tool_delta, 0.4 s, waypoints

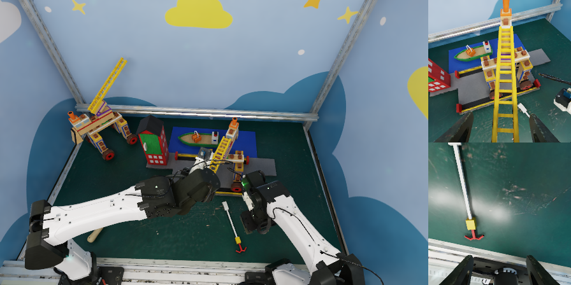R 169 801 271, 1 100 -1, 95 -1 30, 58. L -8 630 369, 30 59 75, 93 0 -37, 63. Camera 901, 3 78 62, 100 -3 0

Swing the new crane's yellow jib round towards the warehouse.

R500500500500500500501 L478502500498487500501
